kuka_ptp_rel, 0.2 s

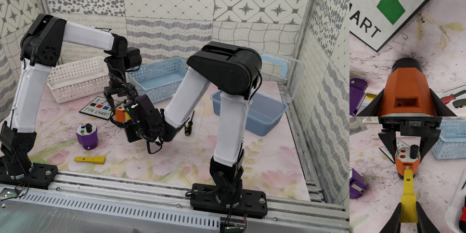R joints 70 89 26 30 30 17, 203 8 77, 71 50 -49, 59 -81 1, 23. L joints -31 122 96 -71 10 -65, 310 87 63, -20 -10 -97, 57 -82 -3, 64. Camera -486 -237 638, 80 13 -59, 16 -99 0

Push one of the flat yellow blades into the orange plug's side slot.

R: PTP_REL {A1 0.08, A2 -0.06, A3 0.01, A4 -0.14, A5 -0.01, A6 0.19}
R: GRIP(11.5)
L: GRIP(49.5)
